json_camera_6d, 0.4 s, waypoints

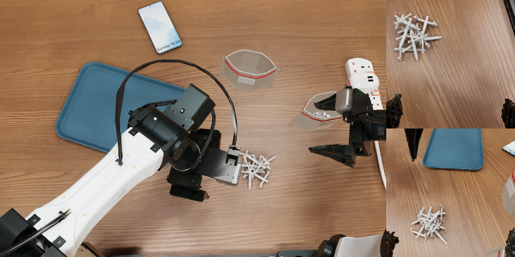R 248 -2 731, -83 0 56, 23 -91 34, 85. L 32 92 761, 44 43 79, -28 90 -33, 86. Camera 900, 0 -32 -95
{"right": {"position": [0.248, -0.002, 0.731], "rotation": [-0.514, -0.411, -0.753, 0.232, -0.911, 0.340], "gripper": 0.085}, "left": {"position": [0.032, 0.092, 0.761], "rotation": [0.855, 0.079, -0.513, -0.280, 0.902, -0.330], "gripper": 0.086}}

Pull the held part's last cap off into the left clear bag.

{"right": {"position": [0.254, 0.013, 0.728], "rotation": [-0.526, -0.398, -0.751, 0.229, -0.917, 0.326], "gripper": 0.086}, "left": {"position": [0.032, 0.092, 0.761], "rotation": [0.855, 0.078, -0.513, -0.280, 0.901, -0.330], "gripper": 0.086}}
